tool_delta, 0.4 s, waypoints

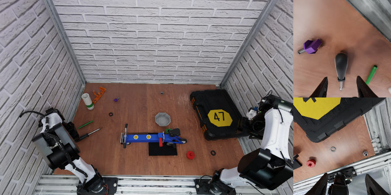R 499 671 312, 1 100 2, 90 0 -44, 60. L -409 833 363, 12 99 9, -58 -1 81, 46. Camera 891, 1 78 63, 100 -2 0

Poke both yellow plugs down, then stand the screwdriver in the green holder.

R500500500500500500499 L498498542501501502499
